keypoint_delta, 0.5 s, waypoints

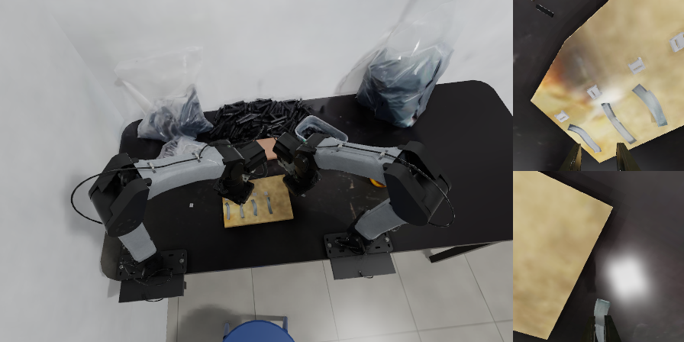R 123 806 367, -1 100 3, 83 -1 56, 9. L -75 787 330, 1 100 0, 89 -1 -46, 30. Camera 854, -1 88 48, 100 2 0

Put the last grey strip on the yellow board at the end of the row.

R449513468499499511491501482 L379505479468501482535498533
